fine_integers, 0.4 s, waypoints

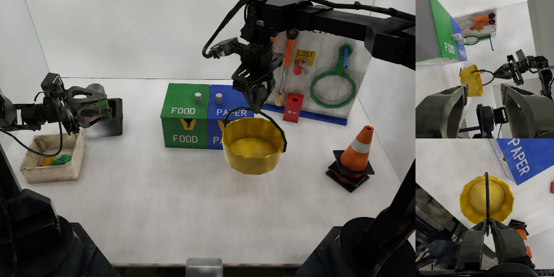R 307 -111 244, -8 -3 -100, 81 -59 -5, 6. L 350 250 219, 24 -97 0, -20 -5 98, 43. Camera -257 -6 697, 72 1 -70, 1 -100 0
30747,-11112,24390,-27876,-14219,1321,589,35008,25006,21880,15819,256,3566,4260

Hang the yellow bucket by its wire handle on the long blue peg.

33114,-16691,25072,-27452,-14793,1450,0,34997,25001,21873,15818,255,3567,4356
